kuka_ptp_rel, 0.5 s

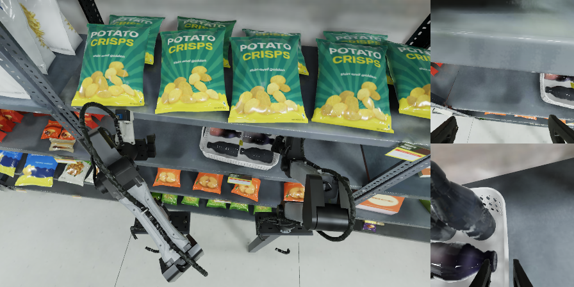R joints -4 73 20 17 0 14, 334 -251 83, 81 -5 -59, -20 -96 -20, 25. L joints 41 40 66 -68 34 25, 191 271 322, 84 -2 -55, -1 -100 2, 93. Camera -182 32 928, 50 0 -86, 1 -100 0

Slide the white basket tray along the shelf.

R: PTP_REL {A1 0.01, A2 -0.10, A3 0.05, A4 -0.28, A5 0.14, A6 0.13}
R: GRIP(0.0)
